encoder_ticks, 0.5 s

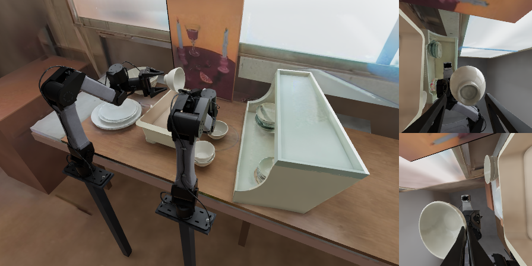R joints 7 99 44 64 -59 107, 386 -29 250, 39 92 10, -13 16 -98, 5. L joints -5 92 44 62 58 -107, 385 57 284, 44 -89 11, 3 13 99, 70. Camera -409 -481 850, 67 31 -68, 41 -91 -1
2133,3171,2553,2775,1374,3270,5,1990,3100,2553,2753,2711,834,70

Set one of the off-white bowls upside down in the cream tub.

2133,3171,2553,2775,1374,3270,0,1958,3088,2560,2728,2658,854,70
